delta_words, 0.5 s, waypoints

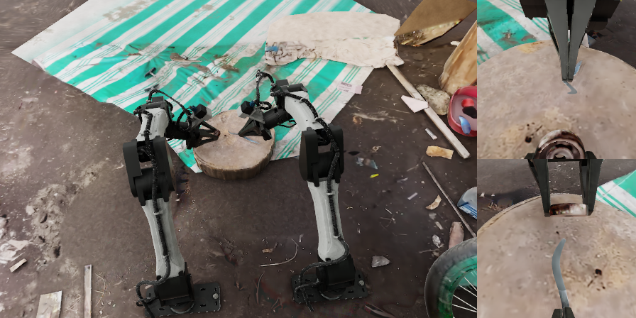R -2 766 608, -86 50 -13, -16 -1 99, 1. L -96 755 599, 90 40 18, 19 0 -98, 31. Camera 878, -2 83 55, 100 2 0

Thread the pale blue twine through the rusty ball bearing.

R right 1 down 14 tipnear 2 close 1 L right 5 up 2 near 3 tipnear 1 cw 1 tipright 2 close 31
